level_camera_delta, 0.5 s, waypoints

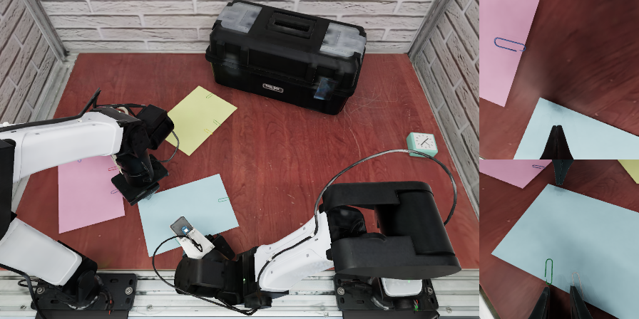R -103 693 211, -54 61 58, 72 -4 70, 23. L -214 672 326, -8 100 -2, 72 7 69, 0. Camera 707, 0 85 53, 100 0 0

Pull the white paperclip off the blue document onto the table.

R503485502511501515501 L499500500500500501500
